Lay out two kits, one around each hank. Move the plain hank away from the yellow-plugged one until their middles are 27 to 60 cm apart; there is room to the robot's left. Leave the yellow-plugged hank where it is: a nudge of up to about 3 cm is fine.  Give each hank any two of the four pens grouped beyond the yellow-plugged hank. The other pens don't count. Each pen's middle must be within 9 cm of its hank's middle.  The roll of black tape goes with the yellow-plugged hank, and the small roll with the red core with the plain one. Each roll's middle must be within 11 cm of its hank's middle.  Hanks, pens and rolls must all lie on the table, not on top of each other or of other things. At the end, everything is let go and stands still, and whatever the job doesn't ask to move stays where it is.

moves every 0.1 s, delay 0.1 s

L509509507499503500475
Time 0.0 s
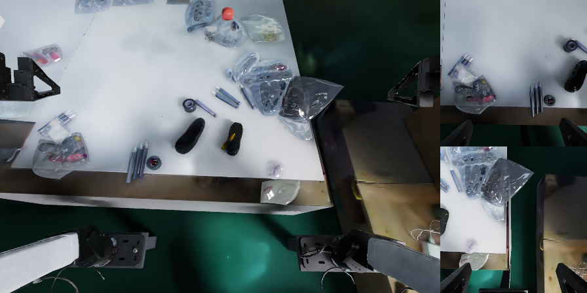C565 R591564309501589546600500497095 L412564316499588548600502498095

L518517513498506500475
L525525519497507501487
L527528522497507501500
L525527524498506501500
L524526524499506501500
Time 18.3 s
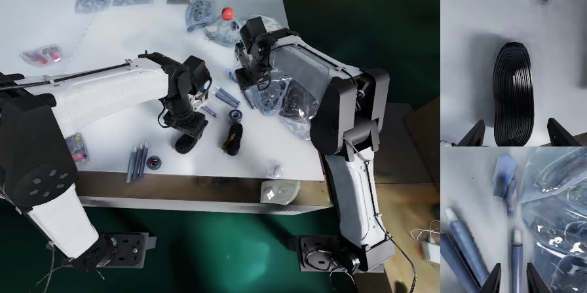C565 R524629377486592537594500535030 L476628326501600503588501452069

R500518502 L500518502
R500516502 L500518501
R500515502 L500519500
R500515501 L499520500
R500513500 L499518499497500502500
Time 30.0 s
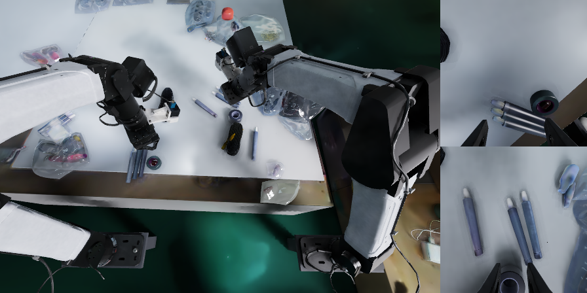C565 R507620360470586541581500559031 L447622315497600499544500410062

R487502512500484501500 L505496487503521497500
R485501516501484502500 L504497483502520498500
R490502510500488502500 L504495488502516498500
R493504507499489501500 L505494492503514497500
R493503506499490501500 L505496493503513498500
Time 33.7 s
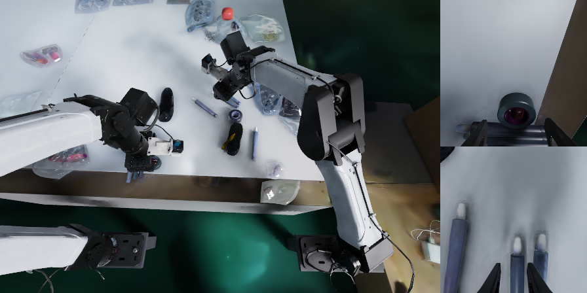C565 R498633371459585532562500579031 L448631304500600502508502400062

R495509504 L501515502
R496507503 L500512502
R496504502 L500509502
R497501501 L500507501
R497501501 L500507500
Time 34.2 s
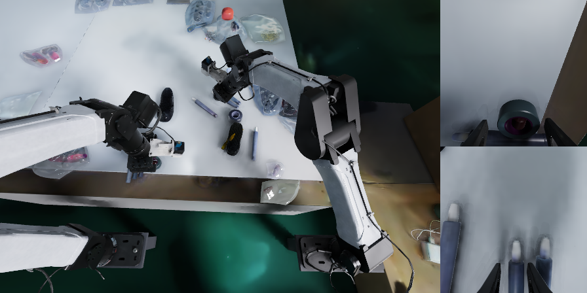C565 R498635372459585532562500579031 L448633304500600503508503400062

R497501501 L499507500
R497501501 L499507500
R498501501 L499506500
L499503500
hold
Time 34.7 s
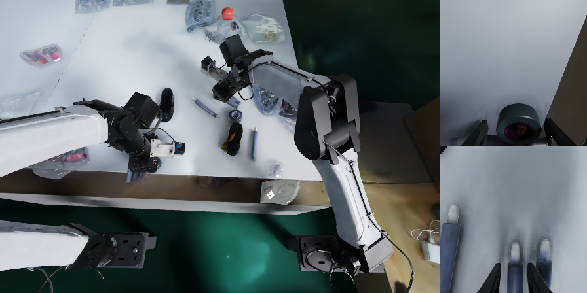C565 R498635373458585533562500579031 L448635304500600502508502400062

hold
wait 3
R501501500500500499495 L500500500500499500495
R500500500500500500495 L500500500500500500495
R500500499500500500494 L500500500500500500494
R500501499500500500494 L500500500500500500494
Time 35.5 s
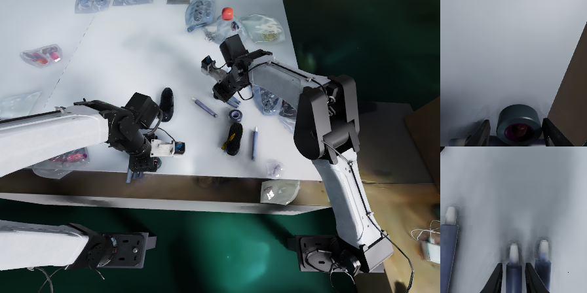C565 R498635373459585533562500578026 L448635304500600502509502400056

R500501499500500500494 L500500500500500500494
R500501499500500500494 L500500500500500500494
R501501498499500499494 L500500500500500500494
R501501498499500499494 L500500500500500500494
R501501498499500499494 L500500500500500500494
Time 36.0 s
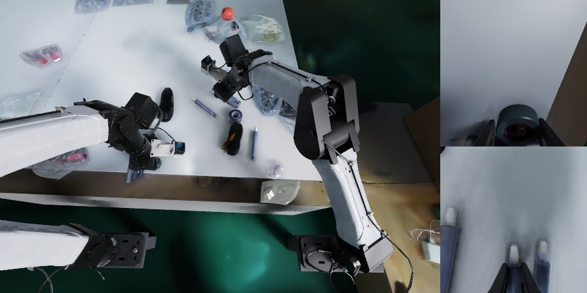C565 R498635373458584534562499578016 L448635304500600502509502400044

R501501498499500500494 L500500500500500500494
R500501498499500500495 L500500500500500500494
R500501498499500500507 L500500500500500500495
R500501498 L500500500500500500495
R501489498 L500486500500500500507
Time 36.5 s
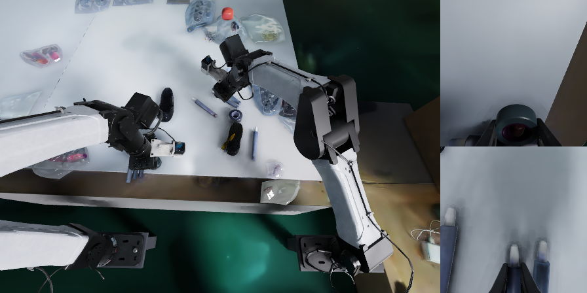C565 R498635373459585534562499578015 L448635304500600502509502400042

R500476498 L500472500
R500464498 L500458501
R499453500 L500449503
R499453494501506501500 L496451509501498500500
R500457485500512500500 L492458513499497500500
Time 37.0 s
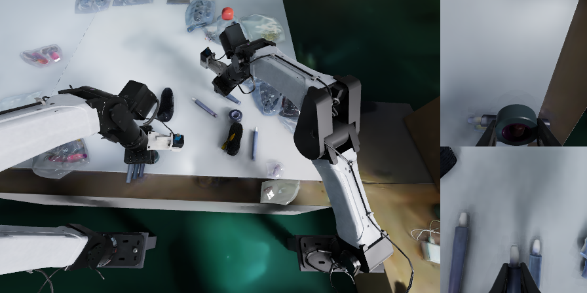C565 R498626374459585534563500577015 L449623307501600504509504400042

R499465473499518500500 L487471523498496501500
R496463467502521501500 L485484529497496501500
R495465467505523503500 L485494532496497501500
R494467473507524504500 L486497533497497501500
R495471477508526505500 L487495536499498500500
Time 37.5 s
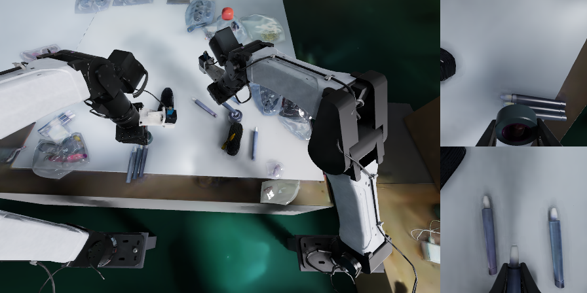C565 R497623357471589535578501562015 L444617320500600503518503402042

R496475479508526505500 L487494538500498500500
R498477477508527505500 L487494538500498500500
R497476476508527505500 L487495538499498500500
R497477476508527505500 L487497537499498500500
R498480476508527505500 L486498536498498500500
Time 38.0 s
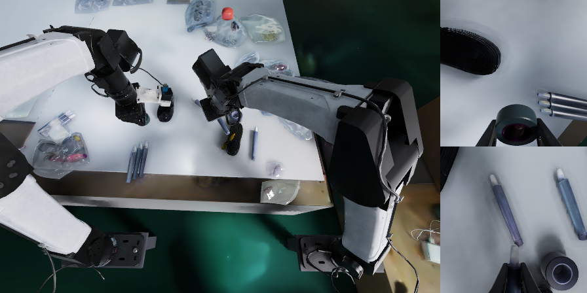C565 R496623342483589543592499538015 L439617338500600504524504403042

R500490480507527504500 L487506532498498500500
R503500484507527504500 L488513529498497500500
R504507494507524504500 L492522516
R505511501506520503500 L495524508498498500500
R503510507506516503500 L498522504
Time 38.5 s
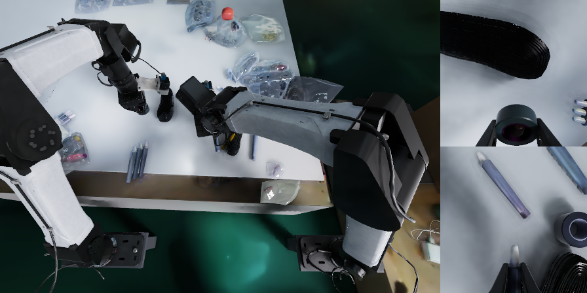C565 R495627333495588548599499512015 L436624348499600501528501404042

R502508509506511502500 L498515504
R502511506504507500500 L498515504
R501510504504504500500 L499514504
R501510504503503500500 L498515503
R501510503503502500500 L498514503
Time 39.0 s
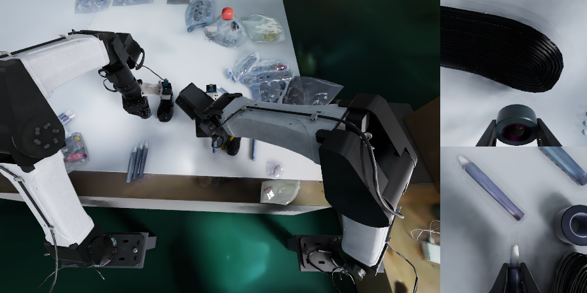C565 R496631335497587550600501503015 L436629348499600502528502404042

R500509503503501499500 L498513503
R500509503503501499500 L498512503
R500508503503501499500 L498512502
R501508503503501499500 L498511502
R501506502503501499500 L498508502
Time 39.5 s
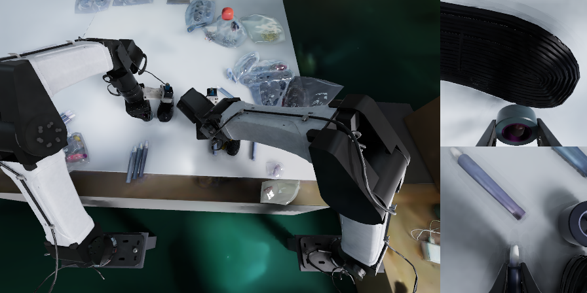C565 R496634335497587550600501503015 L436633348499600502528502404042

R501503503503501499500 L498505502
R501501503503501499500 L498503502
R501501503503501499500 L498503501
R501501502503501499500 L498503500
R501501502 L499502500
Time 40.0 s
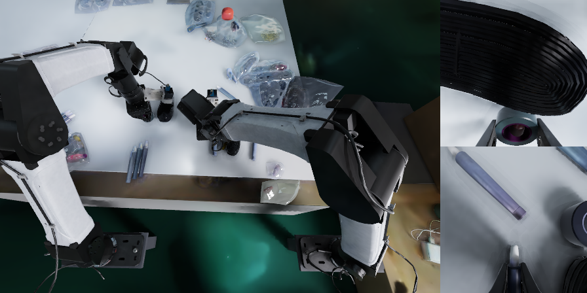C565 R496635335497586551600502503015 L435635349499600502529502404042

R501501502
hold
hold
hold
hold
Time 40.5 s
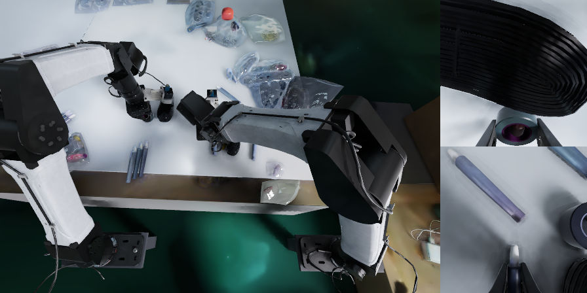C565 R496635336498585553600501502015 L435635349499600502529502404042

hold
R500501499499499500516 L500500499500500500520
R500500499499499500516 L500500499500500500520
R500500499499499500510 L500500500500500500512
hold
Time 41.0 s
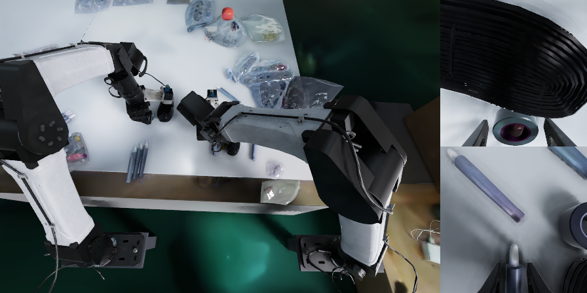C565 R496635336498585553600501502030 L435635349499600502529502404061

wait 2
R500487499 L500485501
R500474499 L500471501
R500461501500496500500 L499459500501497500500
R498447504502493502500 L498451499501495500500
R502443513503486503500 L490451491501491499500
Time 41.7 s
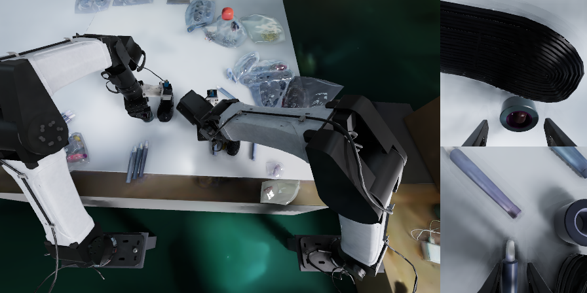C565 R497633335500587550600497505030 L435629350499600502530502405061

R506443520503481504500 L482449486502488499500
R512455531504477504500 L472453482503485498533
R516467536504475503500 L468458480503484498533
R514477537504473504500 L466467478502484498517
R511482534504471504500 L467475475501485498500
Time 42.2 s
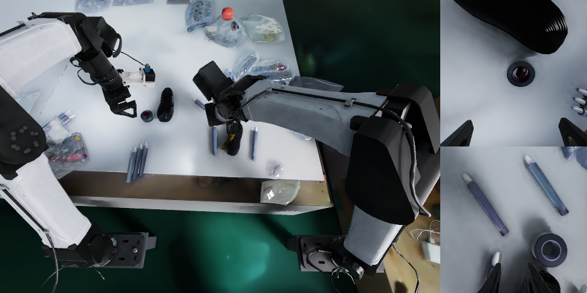C565 R504623345488587548596498526030 L424616346501600505547504412093

R509484533505470504500 L467478476501485498500
R508486533505469504500 L468477477502486499500
R506488533505471504500 L470477480503487499500
R502489531505473504500 L475478482503488499500
R499491526504476504500 L480480484503490499500
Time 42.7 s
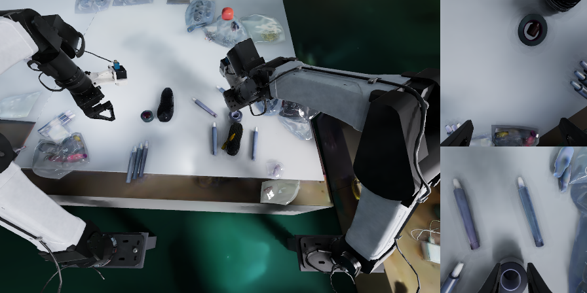C565 R513623357474586544585499553030 L410611339501600506563504423094

R495490516504482504500 L488484488502494499500
R495490512503485504500 L491485489502495499500
R497491511502487503500 L493486489502496499500
R498491512502488503500 L492485489502496500500
R501492513502490503500 L492485489502496500500
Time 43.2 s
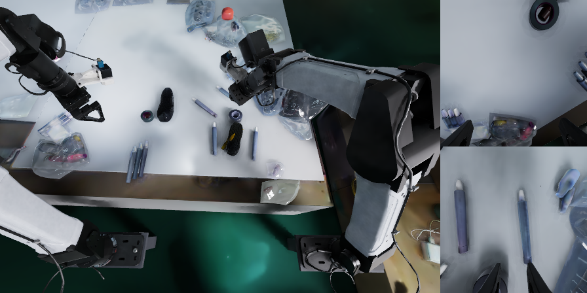C565 R513623362466585540575498567030 L405610336502600507569503428094

R502493510501491503500 L493485491502496500500
R500492510501492503500 L493486491502496500500
R500492509501492503500 L493486490502496500500
R499492509501493503500 L494486491502497500500
R499492506501494503500 L497487492
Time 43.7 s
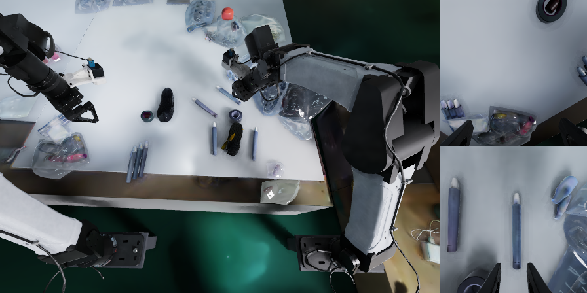C565 R515623365463585538569498572030 L401608335502600508573504431094

R497492504501496503500 L500488494
R497492503501497504500 L502488494
R496491503501497504500 L502488494
R496491503501498504500 L502488494
R497491504501498503500 L501490495
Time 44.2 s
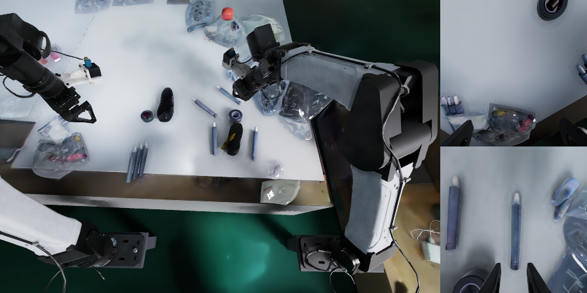C565 R515623366461585537568499574030 L401607334502600508573504432094

R498492504501499503500 L501494497
R498494503
R499498501 L500502500
L500502500
L500502501
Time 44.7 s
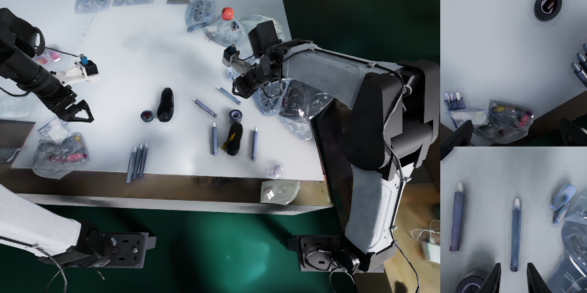C565 R515622366459583537567500574030 L401605333502600509573505432094

L500502501
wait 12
R497511503
R495520506500501500500
R493526508
R495519506
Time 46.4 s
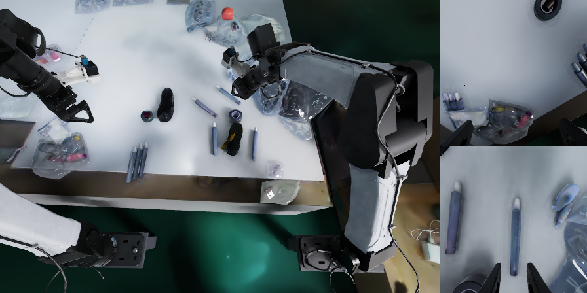C565 R514627368459584536567501574030 L401605333502600509573504432094

R496512507501502500500
R496506507503503501500
R495507508503503501500
R496509506
R496512503
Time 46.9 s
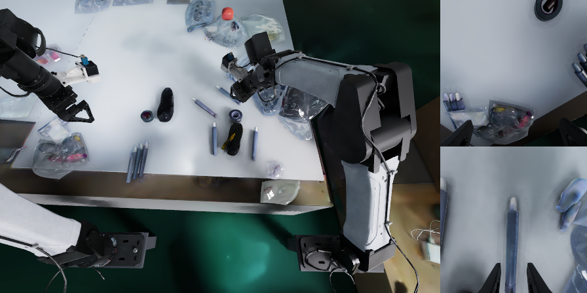C565 R513631370459583538568500573030 L401605333502600509573505432094

R496512502
R495511502
R495510502
R495506501
R495502501
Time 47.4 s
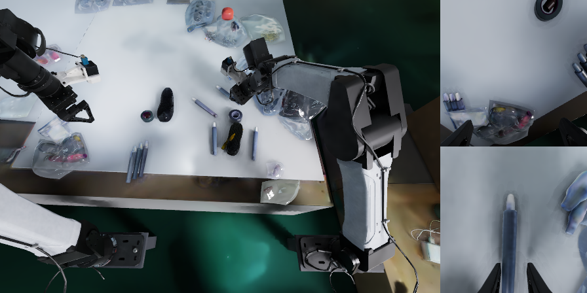C565 R513635371460584537568501573030 L401605333502600509573505432094

R495500501
R496499500
R496499500
R496500500
R496500500
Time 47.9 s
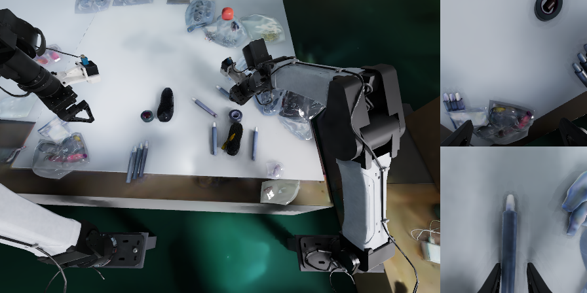C565 R513635371460583538569500573030 L401605333502600509573505432094

R498500500
hold
hold
hold
R501501500499500500495
R501501500499500500495
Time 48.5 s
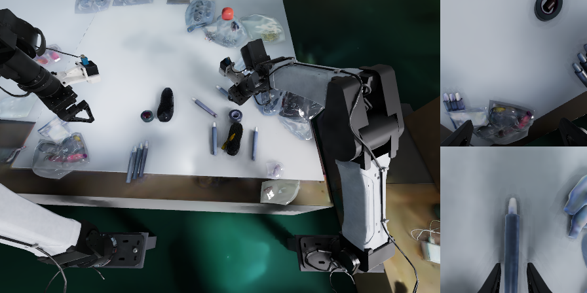C565 R512635371460583539569500573029 L401605333502600509573505432094

R501501500499500500494
R501500499499500500494
R501500499499500500494
R501500499499500500494
R501500499500500500494
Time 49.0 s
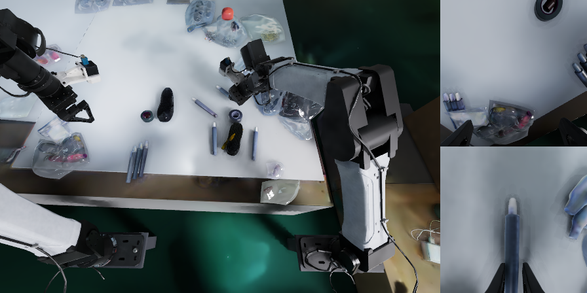C565 R512635371460583538569500573019 L401605333502600509573505432094

R501500499500500500494
R500500499500500500494
R500500499500500500494
R500500499500500500495
R501501499500500500495
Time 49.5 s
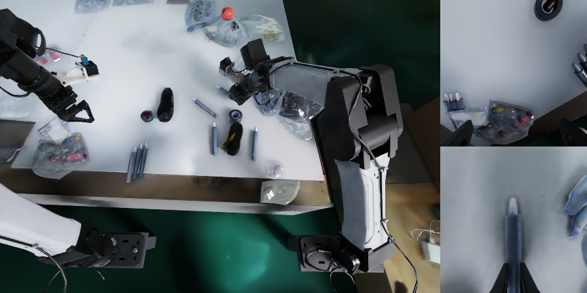C565 R512635371460583538569500573014 L401605333502600509573505432094

R501486499500500500507
R500471499
R499458498
R497445499501501500500
R488443497502505501500
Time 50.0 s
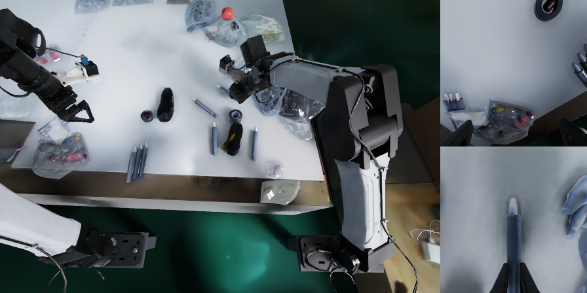C565 R512631371461584536569501572014 L401605333502600509573505432094

R479443492502508501500
R467454486502510501500
R460465483502511501500
R460475484502512501500
R462479487502514501500
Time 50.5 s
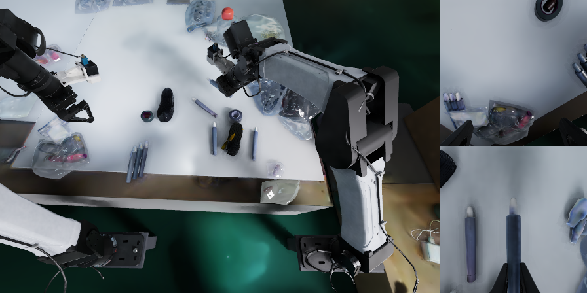C565 R499621366464585539575501566014 L401605333502600509573505432094

R464480491503515501500
R464487492503516501500
R464498491501516499500
R465507489499516498500
R468514489499515498500
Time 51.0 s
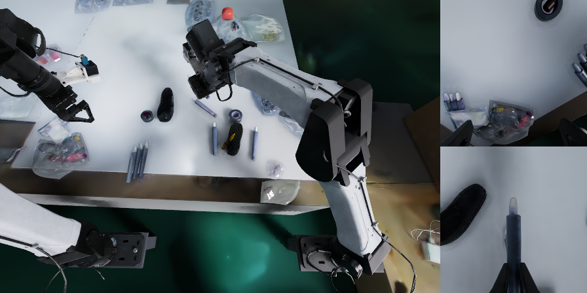C565 R481616361468583546583502555014 L401605333502600509573505432094

R472518489499515498500
R485525493499514498500
R494528498500513498500
R502527501501511498500
R503519504502508499500
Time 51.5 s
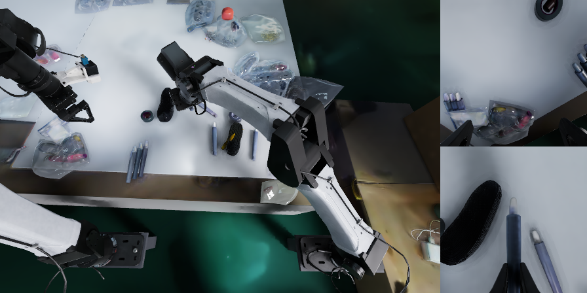C565 R472624357475585547590502544015 L401605333502600509573505432094

R502517506503506500500
R500515506503504500500
R500515505503503500500
R499514504503502500500
R499514504
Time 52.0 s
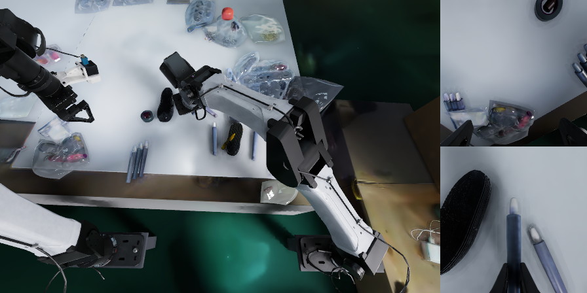C565 R473630357477584548592502540015 L401605333502600509573505432094

R499512504
R499511504
R500512503
R500511503
R500507503
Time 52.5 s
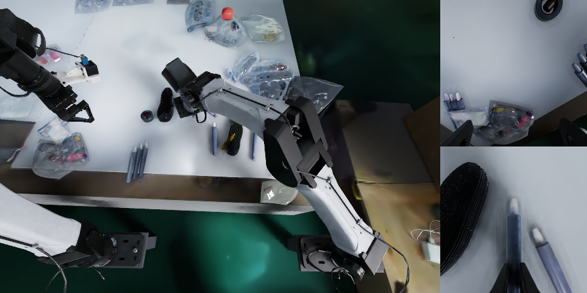C565 R473633357477584549592502540015 L401605333502600509573505432094

R500505503
R500505503
R501505502
R501505502
R501505501
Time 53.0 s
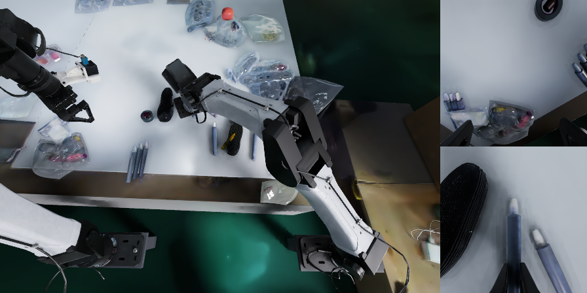C565 R473634358477584550592502540015 L401605333502600509573505432094

R500503501
hold
hold
hold
hold
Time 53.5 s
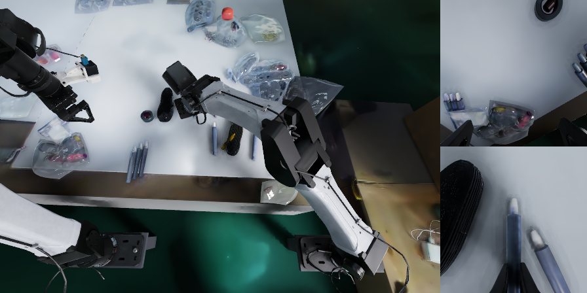C565 R473635358478583551592500539015 L401605333502600509573505432094

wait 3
R500500500500500500517
R500500500500500500517
R500500500500500500511
hold
hold
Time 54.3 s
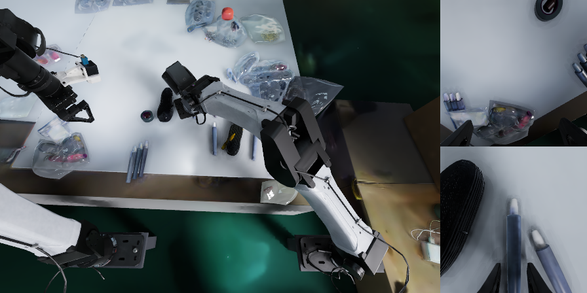C565 R473635358478583551592500539031 L401605333502600509573505432094

hold
R500487500
R500474500
R501461500500497500500
R502453499500495500500
R514459494499489499500
R525463490499485499500
R533469486499481499500
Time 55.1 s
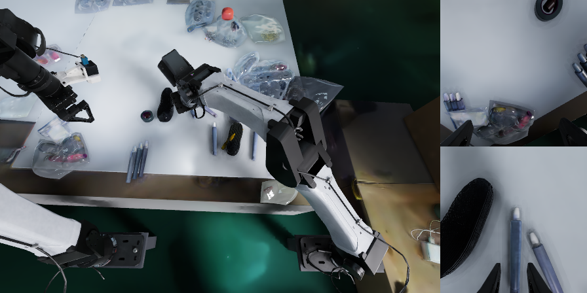C565 R475628355477585547589499545031 L401605333502600509573505432094

R536467493502480503500
R530468498505480506500
R522473498505481506500
R513476497505482506500
R504476499505486506500
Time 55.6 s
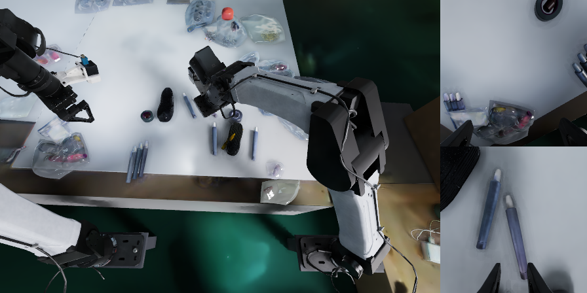C565 R491627352471587540580499560031 L401605333502600509573505432094

R503476498505488506500
R504475499505489506500
R506475498504490505500
R508474501504491505500
R507475501504492505500
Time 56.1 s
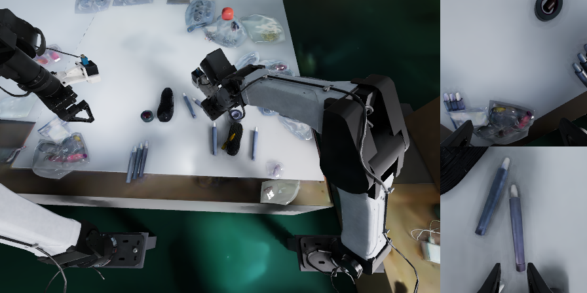C565 R493627350466587537573499568031 L401605333502600509573505432094

R506477499504492505500
R506477498504493505500
R505477498503493505500
R502475500504495505500
R500475502504496505500
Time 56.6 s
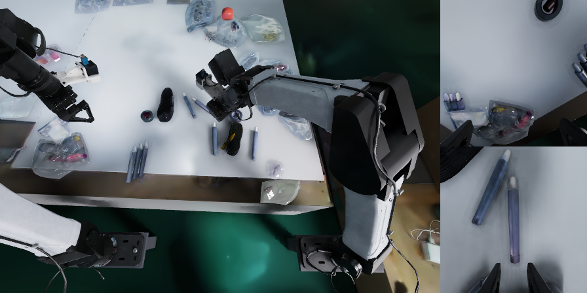C565 R496628350464586535569499572031 L401605333502600509573505432094

R499476501503497505500
R499476501503497505500
R499476501503497504500
R500476501503497504500
R500479501503498504500
